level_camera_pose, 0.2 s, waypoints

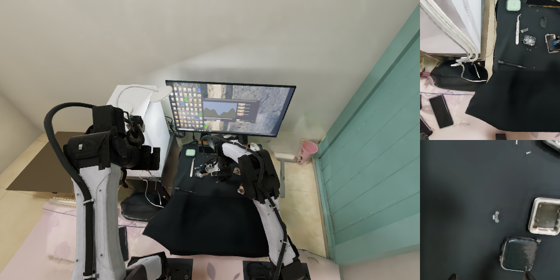R 50 858 462, -8 100 -4, -15 3 99, 45. L -212 487 320, 2 87 49, 100 0 -3, 92. Camera 930, -1 78 63, 100 1 0
R513715366492600496485503599045 L447622330502587549600500497092

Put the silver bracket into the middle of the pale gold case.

R513717364500600498485502599045
